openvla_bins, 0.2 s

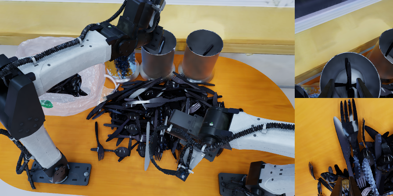R 155 152 659, 7 33 94, -84 -48 24, 10. L 25 -223 689, 39 -38 84, 87 46 -19, 32. Camera 711, -2 -49 -87

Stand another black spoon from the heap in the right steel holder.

129 112 116 127 126 149 0 121 141 120 132 123 156 88
